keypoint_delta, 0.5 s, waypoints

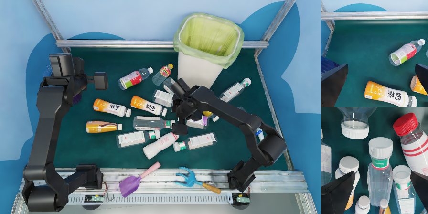R 73 767 335, -34 94 3, -6 2 -100, 72. L -269 582 429, 0 65 76, 100 1 0, 86. Camera 863, 2 89 46, 100 -2 0

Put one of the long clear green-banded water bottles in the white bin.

R500565503499501476503499517 L500500500500500500500500500
